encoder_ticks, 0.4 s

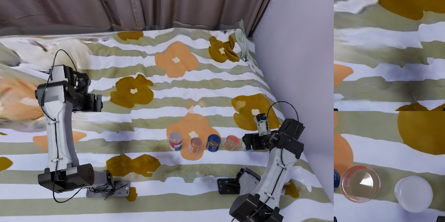R joints -38 44 48 -67 -22 -39, 176 -367 164, 55 4 -83, 10 -100 1, 91. L joints 12 78 100 -85 6 12, 276 352 298, 45 -1 -89, -1 -100 1, 92. Camera -156 39 899, 55 -1 -83, -2 -100 0
1617,2551,2593,1281,1795,1608,91,2189,2941,3186,1076,2120,2180,92

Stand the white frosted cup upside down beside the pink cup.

1622,2541,2618,1279,1789,1619,92,2189,2941,3186,1076,2120,2180,92
